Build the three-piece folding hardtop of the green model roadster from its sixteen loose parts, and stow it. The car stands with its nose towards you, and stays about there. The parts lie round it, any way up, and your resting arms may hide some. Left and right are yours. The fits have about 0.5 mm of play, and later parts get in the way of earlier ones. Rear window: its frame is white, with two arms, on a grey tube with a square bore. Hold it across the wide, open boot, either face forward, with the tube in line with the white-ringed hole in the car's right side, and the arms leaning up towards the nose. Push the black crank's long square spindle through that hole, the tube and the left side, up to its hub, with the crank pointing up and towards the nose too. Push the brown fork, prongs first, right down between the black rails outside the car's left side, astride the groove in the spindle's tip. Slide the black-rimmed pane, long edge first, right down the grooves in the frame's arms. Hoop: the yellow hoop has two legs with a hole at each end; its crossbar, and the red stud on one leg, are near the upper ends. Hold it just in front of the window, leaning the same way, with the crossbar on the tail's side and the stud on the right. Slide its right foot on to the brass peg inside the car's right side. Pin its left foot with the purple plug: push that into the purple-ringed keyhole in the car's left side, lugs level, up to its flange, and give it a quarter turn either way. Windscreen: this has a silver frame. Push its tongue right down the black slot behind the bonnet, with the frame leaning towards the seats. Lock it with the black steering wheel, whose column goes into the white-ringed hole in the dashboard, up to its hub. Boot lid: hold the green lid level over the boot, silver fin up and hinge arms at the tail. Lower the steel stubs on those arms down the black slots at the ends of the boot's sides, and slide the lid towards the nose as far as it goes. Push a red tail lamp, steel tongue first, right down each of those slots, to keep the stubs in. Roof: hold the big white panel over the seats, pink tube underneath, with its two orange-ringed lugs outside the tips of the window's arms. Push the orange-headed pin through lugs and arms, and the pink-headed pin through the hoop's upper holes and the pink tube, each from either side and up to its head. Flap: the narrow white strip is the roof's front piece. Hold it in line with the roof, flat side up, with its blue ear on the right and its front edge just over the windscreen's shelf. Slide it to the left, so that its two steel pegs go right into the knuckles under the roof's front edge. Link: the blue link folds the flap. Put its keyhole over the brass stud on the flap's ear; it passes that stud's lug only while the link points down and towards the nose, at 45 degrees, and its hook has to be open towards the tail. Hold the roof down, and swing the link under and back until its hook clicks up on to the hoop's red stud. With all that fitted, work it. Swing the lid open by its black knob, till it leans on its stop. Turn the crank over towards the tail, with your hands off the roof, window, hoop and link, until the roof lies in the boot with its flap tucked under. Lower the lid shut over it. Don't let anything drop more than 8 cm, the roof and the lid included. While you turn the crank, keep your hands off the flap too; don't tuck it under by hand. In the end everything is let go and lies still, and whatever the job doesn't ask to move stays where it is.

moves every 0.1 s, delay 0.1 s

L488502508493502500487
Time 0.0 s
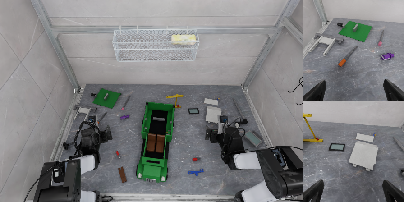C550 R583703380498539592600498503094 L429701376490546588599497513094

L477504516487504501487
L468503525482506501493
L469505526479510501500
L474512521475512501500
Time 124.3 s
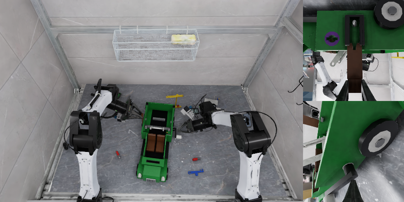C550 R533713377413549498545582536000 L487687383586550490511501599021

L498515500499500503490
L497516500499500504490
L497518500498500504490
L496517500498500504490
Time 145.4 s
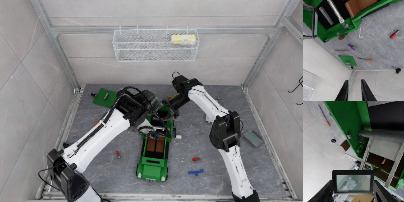C550 R503684379424558472563559451063 L481661362484586548440530426022

R461473475490498513490 L509510503504512517500
R463474476490498513490 L509510503504511517500
R472469483495499511490 L506508504503508514500
R475469485496499511490 L505507505503507512500
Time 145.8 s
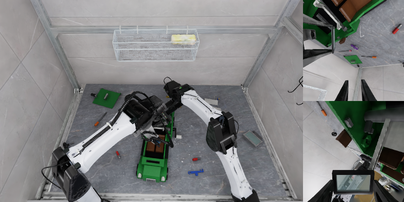C550 R495685374421550465561557444063 L484663361481584551430525433022

R477469485496499510490 L504507505503506511500
R476469482496497510490 L505508503503506511500
R475470479497496510490 L505507503503506511500
R478471480498496509490 L504507504502505510500
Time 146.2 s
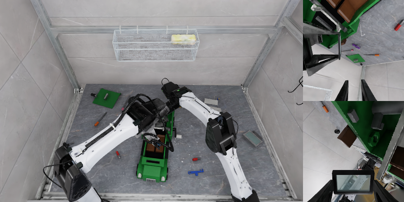C550 R490684372418544463557556440063 L486664361479582554425522438022

R483472485498497508490 L503508504502504509500
R486469490500498508490 L503509504502504509500
R486469490500498508490 L504510503502504509500
R485470488500498508490 L504509503502504509500
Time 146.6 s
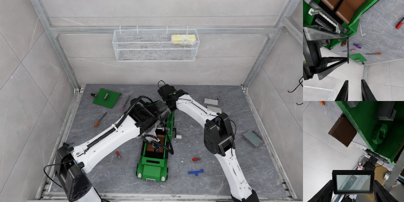C550 R487684370418541461557555438063 L486666362479581555422520440022

R486471487500498507490 L503508503502503508500
R489471489502498507490 L502507503502502508500
R491469492504498507490 L501506503502502507500
R492469493504498507490 L501505503502501507500
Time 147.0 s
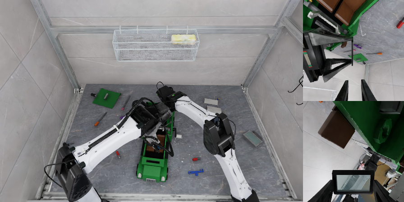C550 R485685368417538459556553436063 L487667362478580556421519442022

R492469493505498506490 L501504503501501507500
R493470493505498506490 L501503503501501506500
R493470493505498506490 L501503503501501506500
R493470493505498506490 L500502503502501506500
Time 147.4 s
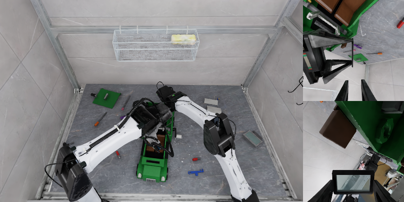C550 R485685368417538459555553436063 L487667362478580556420519442022

R493470493505498506490 L500502503502501506500
R493470493505497506490 L500502503502501506500
R493470493505497506490 L500502503502501506500
R493470493505497506490 L500502502501501506500
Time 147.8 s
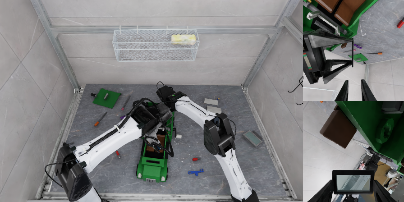C550 R485685368417538459555553436063 L487667362477579557420518443022

R493470493505497506490 L501503502501501505500
R493470493505497506490 L500502501500500504500
R493470493505497506490
R494472493504498505490
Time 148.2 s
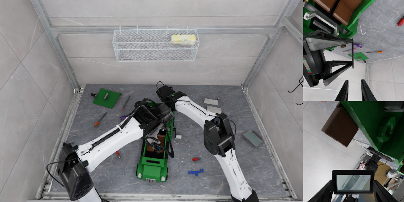C550 R484683368417537459555554437063 L487668362476578557419516443022

R496477494503498504490
R499484496502499503490
R500492499
R501496499
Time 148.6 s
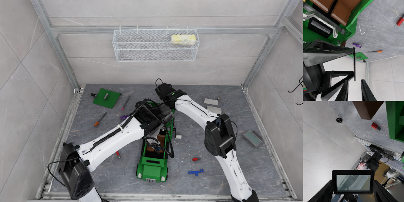C550 R483678367416536459555558439063 L487669362474578557419514443022

R501497499 L501497501
R501497499 L501498501
R501496499
R501496499
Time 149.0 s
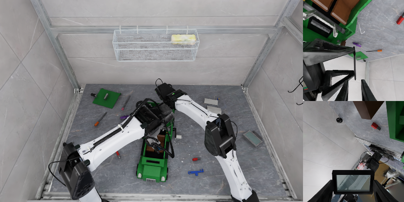C550 R483678367416536459555558439063 L487668362474578557419514443022

R501496499
R501496499
R501497499 L498506504501500498500
R501497499 L496511507
R501498500 L496511507
L495510507
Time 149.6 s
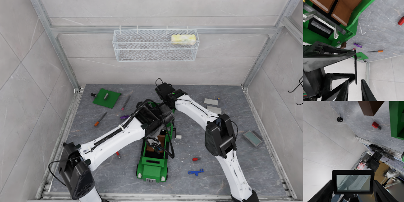C550 R483677367416536459554558440063 L487670363474578557419514444022

L495507508501500497500
L495509508
L495506505
L496505505
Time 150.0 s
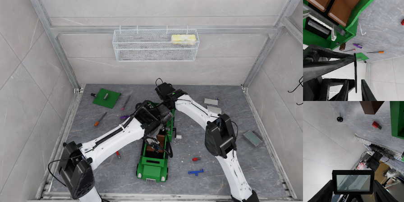C550 R483677367416536459554558440063 L486673365474577558419515444022

L496506505
L496508505
L496508505
L497506503
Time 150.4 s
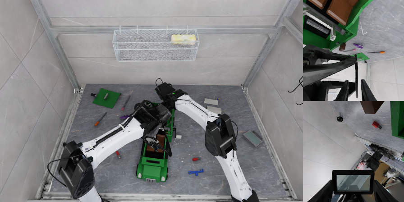C550 R483677367416535459554558440063 L486674367474577558419515444022

L498505501
L498504500
L498504499
L497504499
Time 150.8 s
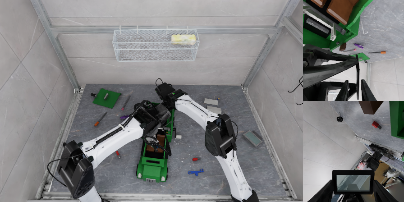C550 R483677366416536459554558439063 L486674368474577559419516444022

L497504499
L497504499
L497504499
L497504499
L498502499
hold
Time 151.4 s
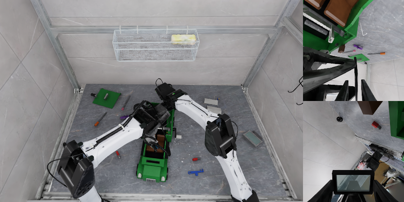C550 R483677366416536459554558439063 L485676367474578558419515444022

L501497499
L500497499
L499497499
L499497499
L499497499
L499497499
L499497499
L499497499
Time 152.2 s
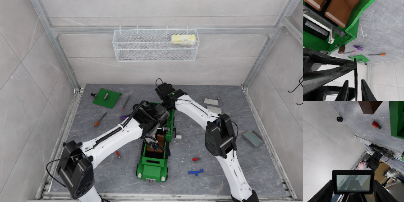C550 R483677366416536459554558439063 L485676367476578558419516444022

hold
hold
hold
hold
L500501500500500500477
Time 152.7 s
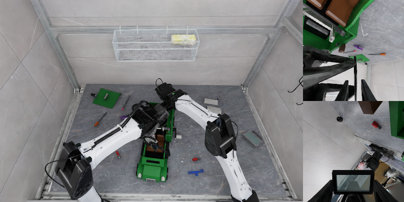C550 R483677366416536459554558439063 L485675367476578558419517444022

L500501500500500500477
L500500500500500500493
hold
hold
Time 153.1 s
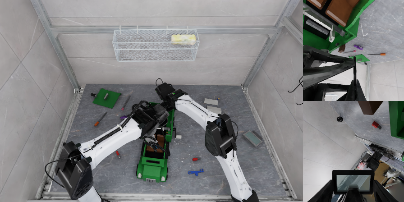C550 R483677367416536459554558439063 L485675367476578558419517444003

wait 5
R499500500500500500514
R500500500500500500514
R500500500500500500513
hold
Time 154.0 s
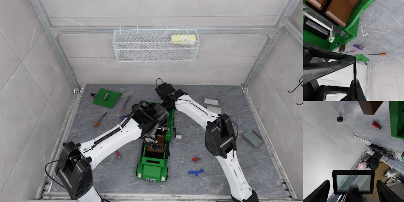C550 R483677367416535459554558439076 L485675367476578558419517444003

hold
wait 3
R507497504
R515495508
R520492510
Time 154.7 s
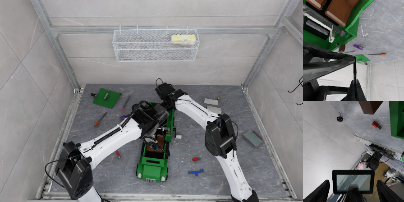C550 R484676366416536458555558440076 L485675367476578558419517444003

R524492513
R525499512497501498500 L507502499501496494497
R524507510495500497500 L514504497501492487497
R526516510501500496500 L518505497501488482497
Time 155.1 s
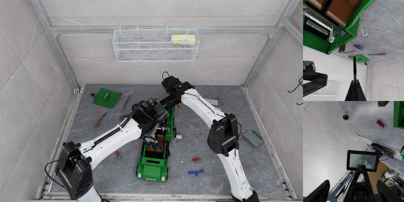C550 R491668371414535462551564443076 L485675367477579557421519442003

R529519513509500497500 L522506497501485478497
R534521514515500496500 L525506497501485476497
R537516515521501496500 L527507498502484475497
R538505513526500496500 L528507498502484475497
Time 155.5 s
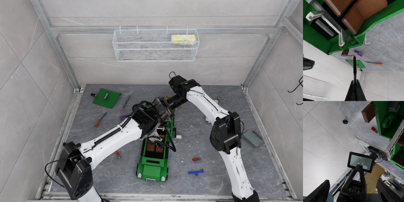C550 R501673375414539466552569449076 L490677366484582555435533432003

R538499513530499496500 L528508498502484475497
R538499514531498496500 L527509497501484475497
R538506514530498494500 L527509497501484474497
R540511514529498492500 L527507498501484474497
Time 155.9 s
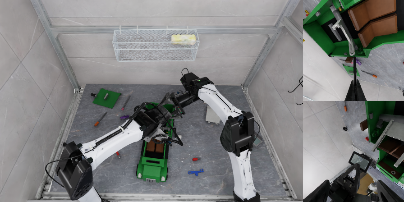C550 R513669378415548478552579469076 L495679365493584554454546424003

R541512513529497491500 L528506498502483473497
R541511512529496490500 L526502498503485475497
R542510511529496490500 L525500499503486477497
R543510509528496489500 L521498500503489481497
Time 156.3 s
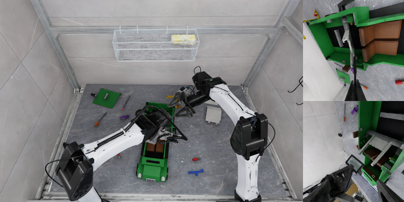C550 R525671380418557491558581492076 L500682363502584554475553419003

R543510508528495488500 L519497501503491483497
R544511507528495487500 L514498501502494488497
R544511506527494486500 L511497501502496491497
R545512504526494484500 L510496501502498493497
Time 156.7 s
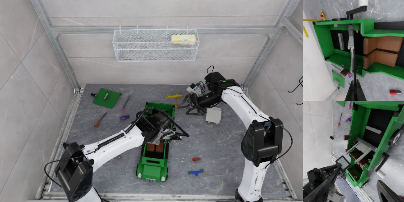C550 R539672380424565504564575515076 L502682363506583555486556418003

R545512504526493483500 L509497501502499494497
R546514501525493482500 L508497501502500495497
R546514500524492481500 L508497501502500495497
R547514498523492480500 L508497500502500496497
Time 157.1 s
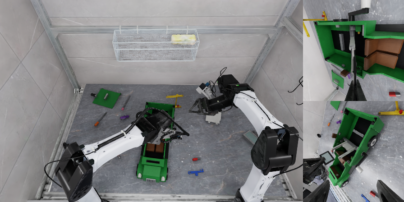C550 R552673379432572516572560536076 L502682364506583556488556418003

R547514498522492479500 L507497500501500496497
R545515496519492480500 L507497500501500496497
R540514497516493481500 L507497500501500496497
R534513498513493483500 L507497501502500496497
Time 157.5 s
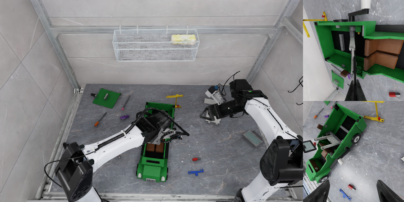C550 R565675376443577527577539551076 L503682363507583555488556418003

R523512500509495487500 L507497501502500496497
R520511500507496489500 L506497501502500496497
R518511500505497490500 L506497501502500496497
R519511499504498490500 L506497501502500496497
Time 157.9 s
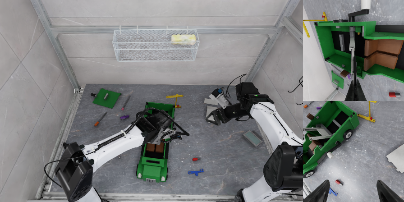C550 R571676375449580532577526559076 L503682363507583556488556418003

R517510500503499491500 L507496501502500496497
R516509499503499492500 L507497501502500496497
R515509500502499492500 L507497501501500496497
R515509499502500492500 L507497501502500496497
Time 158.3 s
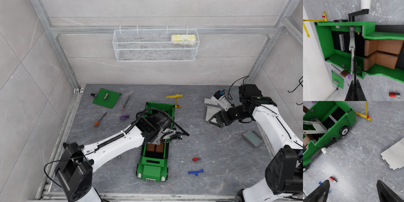C550 R574677374452581534576519562076 L503682363507583556488556418003

R515509500502500493500 L506497501502500496497
R512509500501500494500 L506497501502500496497
R510508502500501496500 L506497501501500496497
R507507503499501496500 L507496501501500496497
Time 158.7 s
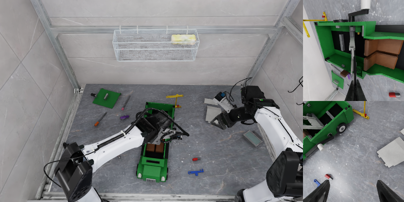C550 R576678373455582536576514563076 L503682363507583556488556418003

R507507502498502497500 L507496501502500497497
R506507502498502497500 L506496501502499497497
R506507502498502498500 L506496501502500497497
R506507502498502498500 L507496501501500496497
R506507502498502498500 L507497501501500497497
R506507502498502498500 L507497501501500497497
R506507502498502498500 L507496501502500497497
R505507502498501498500 L507496501502500497497
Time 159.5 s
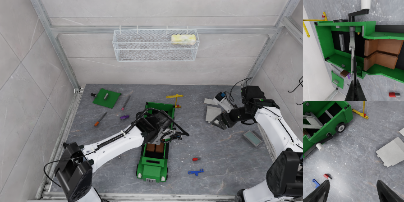C550 R577678373456582536576513563076 L503682363507583556488556418003

R503506502 L507497501501500497497
R501506501 L507497501501500497497
R501505501 L507496501501500497497
R501505501 L507496501501500497497
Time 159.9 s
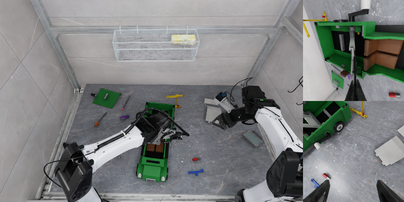C550 R578678373457583537577512563076 L503682363507583556488556418003

R501505501 L507496501502500496497
R500505501 L507496501502500496497
R500505501 L507497501501500497497
R500505501 L507497501501500497497
R500505501 L507496501501500497497
R500505501 L507496501501500497497
R500504501 L507496501501500497497
R500502501 L507496501501500496497
L507496501501500497497
L506497501502500497497
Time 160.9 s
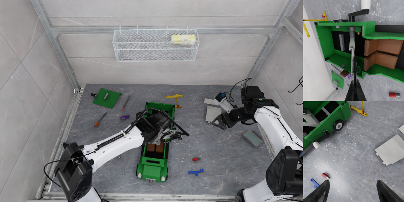C550 R578679373457583535577513563076 L503682363507583556488556418003

L506496502502500497497
R508501496503499496500 L506496501502500497497
R517504492506497492500 L506497501501500497497
R520505490506496490500 L506497502501500497497
R519500490508496490500 L506496502502500497497
R497492488510497494500 L506496502502500497497
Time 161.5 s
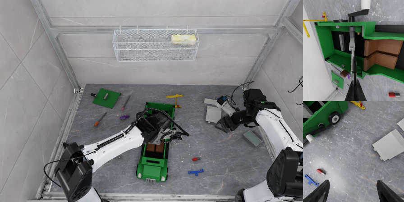C550 R583682371462585536576506564076 L503682363507583556488556418003

R479488484512499499500 L506496502502500497497
R467485481513502503500 L506497501501500497497
R459485483514503506500 L506497501501500497497
R459487485513506508500 L506497501501500497497
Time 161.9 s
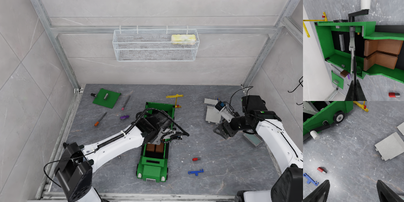C550 R575681364462582544575499567076 L503682363507583556488556418003

R462490488512507509500 L506496502502500497497
R462490489513509509500 L506496502502500497497
R463489489514510510500 L506497502502500497497
R464489490514510510500 L506497501501500497497
